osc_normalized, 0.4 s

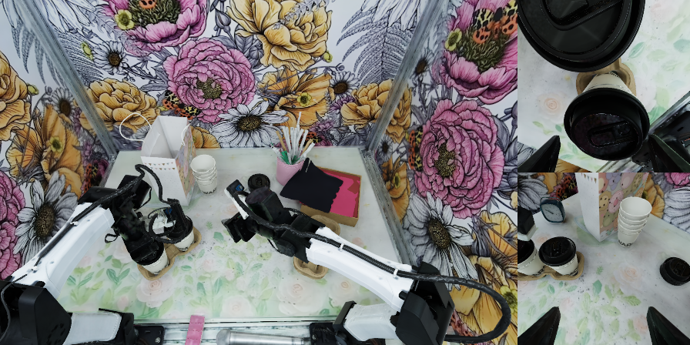R 269 -4 239, 58 59 -56, 71 -71 0, 83. L 221 264 153, 4 -2 -100, -82 -57 -2, 83. Camera -135 -59 896, 64 -1 -77, -2 -100 0

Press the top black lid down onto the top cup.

[0.000, 0.000, 0.000, 0.000, 0.000, 0.000, -0.78, -0.005, 0.006, -0.042, 0.000, 0.000, 0.000, -0.74]
